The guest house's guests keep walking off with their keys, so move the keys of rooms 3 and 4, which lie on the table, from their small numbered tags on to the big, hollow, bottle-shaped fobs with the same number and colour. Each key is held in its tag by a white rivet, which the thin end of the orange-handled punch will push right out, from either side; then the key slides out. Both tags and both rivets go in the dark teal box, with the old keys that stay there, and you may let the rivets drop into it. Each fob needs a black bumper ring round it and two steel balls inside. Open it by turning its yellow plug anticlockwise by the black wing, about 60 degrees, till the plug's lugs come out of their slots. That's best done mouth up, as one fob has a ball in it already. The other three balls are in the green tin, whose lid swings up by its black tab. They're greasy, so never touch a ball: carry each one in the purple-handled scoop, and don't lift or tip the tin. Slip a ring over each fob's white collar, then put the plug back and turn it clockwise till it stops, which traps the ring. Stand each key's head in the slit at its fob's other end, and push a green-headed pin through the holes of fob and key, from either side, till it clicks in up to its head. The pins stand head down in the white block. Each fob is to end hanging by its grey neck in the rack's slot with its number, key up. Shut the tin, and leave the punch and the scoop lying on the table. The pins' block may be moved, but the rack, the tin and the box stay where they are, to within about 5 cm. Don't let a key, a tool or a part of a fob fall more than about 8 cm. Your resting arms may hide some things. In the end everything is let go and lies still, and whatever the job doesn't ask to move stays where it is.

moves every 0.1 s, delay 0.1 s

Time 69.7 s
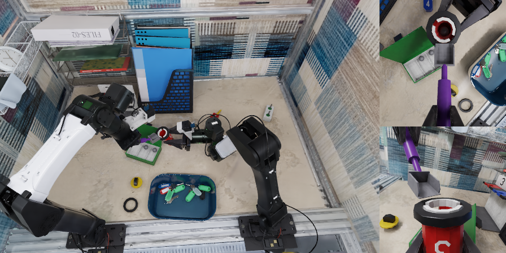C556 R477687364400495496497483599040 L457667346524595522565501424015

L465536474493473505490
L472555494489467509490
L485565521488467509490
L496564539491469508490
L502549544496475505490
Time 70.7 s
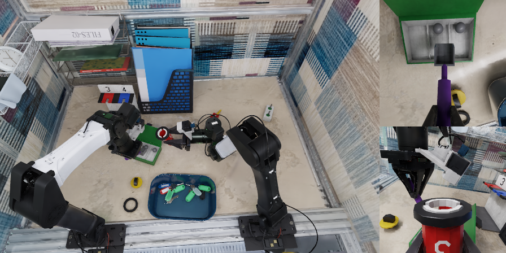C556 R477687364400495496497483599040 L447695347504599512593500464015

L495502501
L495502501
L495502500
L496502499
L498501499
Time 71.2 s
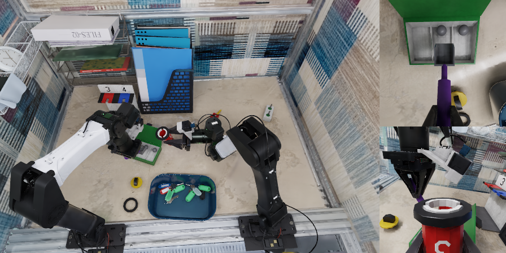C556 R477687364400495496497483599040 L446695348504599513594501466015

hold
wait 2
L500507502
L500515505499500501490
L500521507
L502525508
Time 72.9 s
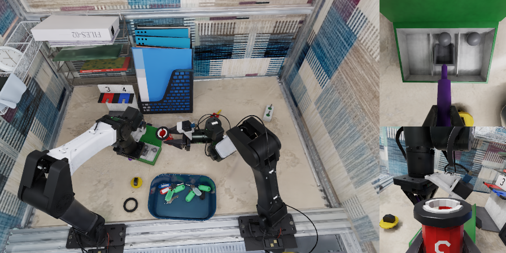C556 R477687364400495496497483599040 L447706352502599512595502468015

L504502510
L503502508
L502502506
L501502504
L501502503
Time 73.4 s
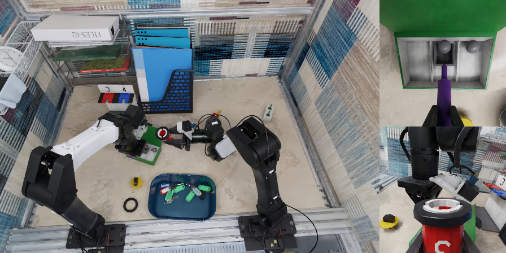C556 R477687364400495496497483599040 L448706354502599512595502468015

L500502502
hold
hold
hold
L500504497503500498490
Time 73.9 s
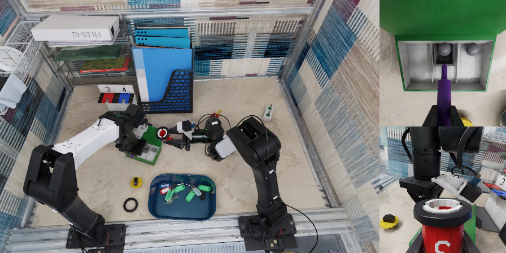C556 R477687364400495496497483599040 L448706355502599512594502467015

L500506495507501497490
L499509493512501495490
L499511493514501494490
L499510493515501494490
L500509495516500494490
L500508495515500494490
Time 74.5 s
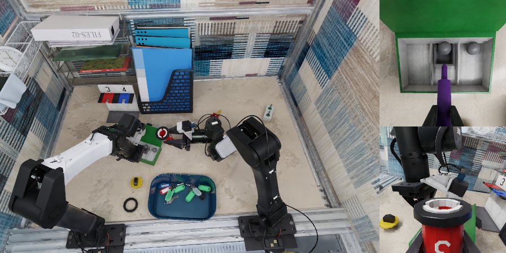C556 R477687364400495496497483599040 L447709353508596527594501467015

L500507495515500495490
L499504496514500495490
L499502497514500495490
L500500497513500496490
L500498498513500496490
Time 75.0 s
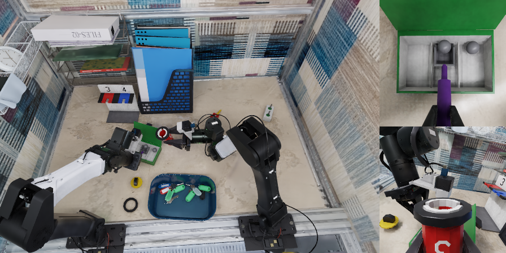C556 R477687364400495496497483599040 L446712351514589544595501467015

L500495498512500496490
L500491498512500497490
L500488497512500497490
L501486497512500496490
L502484497511501496490
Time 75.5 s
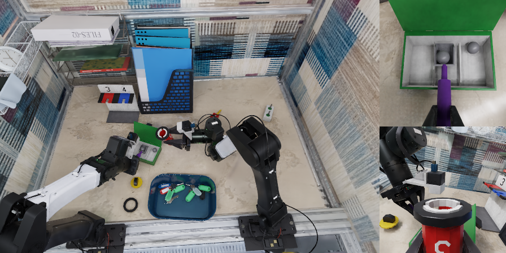C556 R477687364400495496497483599040 L445712350516583553595502468015

L503482498510501496490
L505483501509501496490
L506486502507501497490
L506490502506501497490
L505491502505501497490
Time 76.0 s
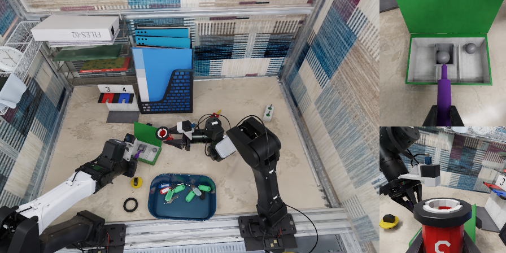C556 R477687364400495496497483599040 L444709349517580558595502468015

L505491502505501497490
L505491502505501497490
L505491503505501497490
L505492503504501498490
L503495503503500498490
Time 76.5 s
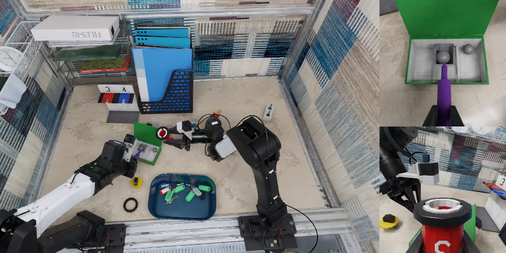C556 R477687364400495496497483599040 L445708348519578560595502468015

L502497502
L501499502
L500499501
hold
hold
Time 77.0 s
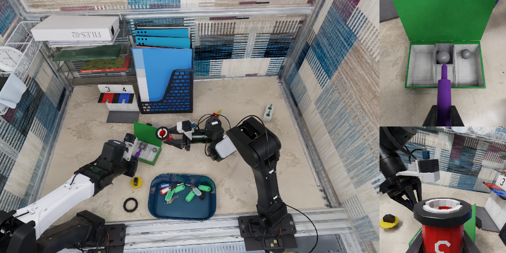C556 R477687364400495496497483599040 L446707349520576561594502467015

hold
L497490491499502500490
L494479483499504500490
L491465471499508500490
L490457464498511501490
L490455460497513502490
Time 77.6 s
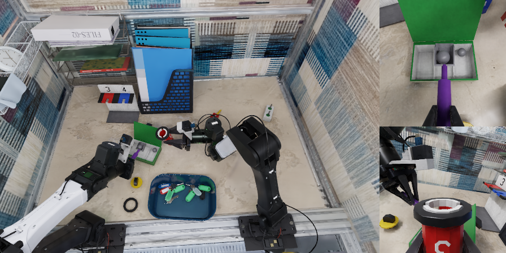C556 R477687364400495496497483599040 L445699345523574563593501465015

L490458456494515504490
L495461457492518505490
L499459460491520505490
L513463480492523504490
L525469498492525504490
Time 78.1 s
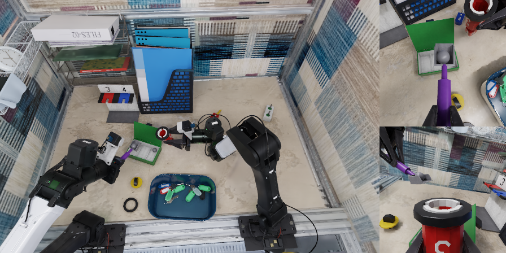C556 R477687364400495496497483599040 L443677334533572561586503450015

L534481516492525503490
L537486525494523503490
L533491522495518502490
L530495518496513503490
L520494509499509501490
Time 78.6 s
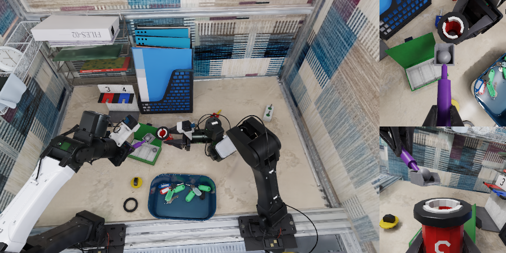C556 R477687364400495496497483599040 L453672343540580544573501431015

L512495503500506500490
L504494500501503500490
L503494500
L503494500
L503494500
L503495500
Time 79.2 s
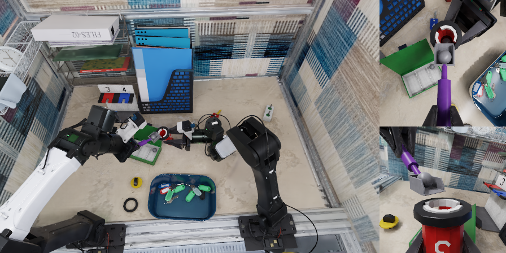C556 R477687364400495496497483599040 L457671345541581542570501428015

L502498499
hold
L500502498
L500502498
hold
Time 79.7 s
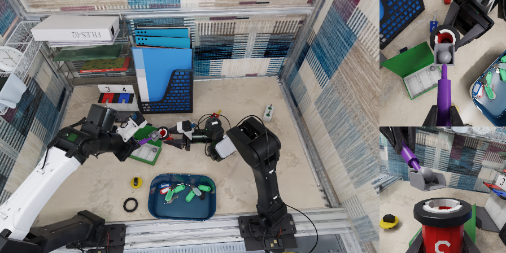C556 R477687364400495496497483599040 L457670345542581542569502427015

hold
hold
hold
hold
hold
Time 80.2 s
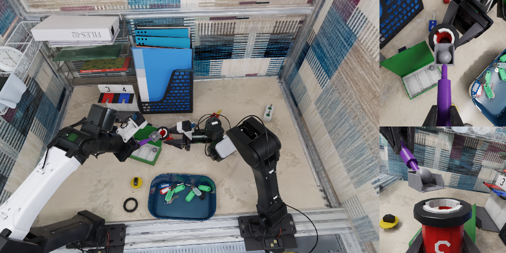C556 R477687364400495496497483599040 L457670344542581541568502427015

L500500501498500502490
L501501501496500504490
L501501502495500506490
L500502501494500507490
L498503500494499508490
L496503500495498508490
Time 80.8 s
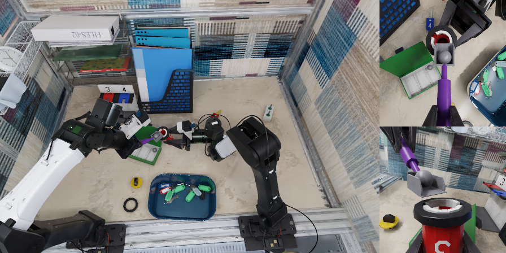C556 R477687364400495496497483599040 L459670345540584536567500426015

L496502499495498508490
L495501499496498507490
L495501499496498507490
L495501499496498507490
L496501499496498507490
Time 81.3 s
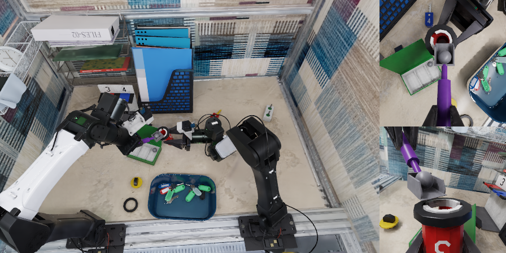C556 R477687364400495496497483599040 L460669346535588532566501425015

L496501499496498506490
L495502499496497506490
L495502499496497506490
L495502499495497506490
L496501499495497506490
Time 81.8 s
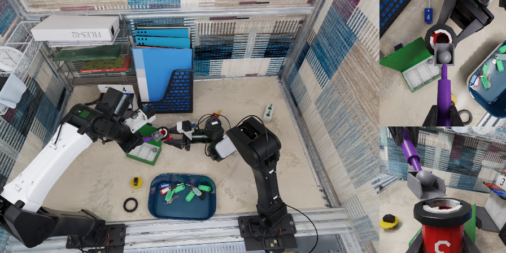C556 R477687364400495496497483599040 L460667346531591528566501425015

L496501499495497507490
L496502498495497507490
L495502498495497507490
L494503498495497507490
L494503498496497506490
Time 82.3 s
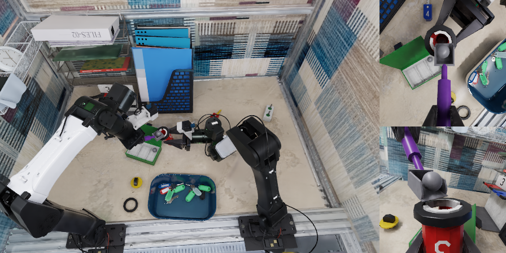C556 R477687364400495496497483599040 L461666347527593524566500425015

L494504498497497505490
L494504497498497504490
L494505498498498504490
L495504498499498504490
L496504499499498503490
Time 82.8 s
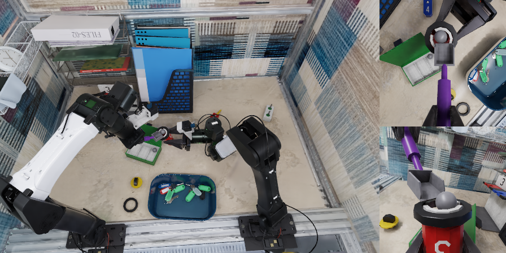C556 R477687364400495496497483599040 L460666347525594523567501425015

L497503499
L498503500
L498502500
hold
hold
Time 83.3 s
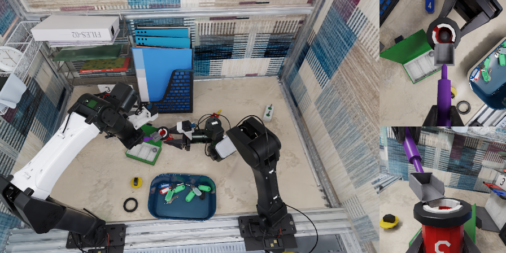C556 R477687364400495496497483599040 L459667347522595522568502426015

hold
hold
L491495494503500496490
L482490487505500493490
L462496491507497489490
L448501499508494486490
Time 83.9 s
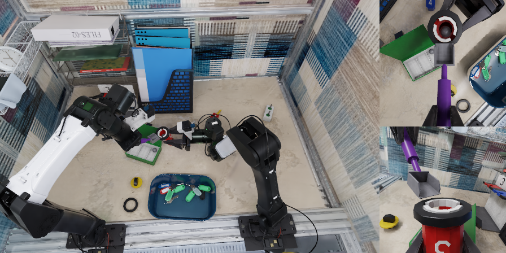C556 R477687364400495496497483599040 L456667344524594524569501428015

L441512511509493485490
L443519519511495485490
L449525524516497486490
L452526528521497487490
L465534532527497490490
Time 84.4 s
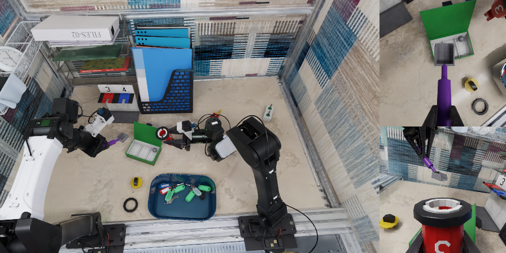C556 R477687364400495496497483599040 L426676346530588536584494446015

L475540538530495492490
L493547541532495494490
L503546546533493495490
L508542549533491494490
L510537552534490492490
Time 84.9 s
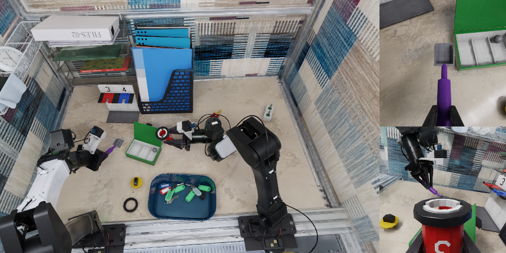C556 R477687364400495496497483599040 L418701351531578554590495456015

L507527549531491493490
L504518543529492494490
L501506535525495497490
L499504522517496499490
L498503511510497500490
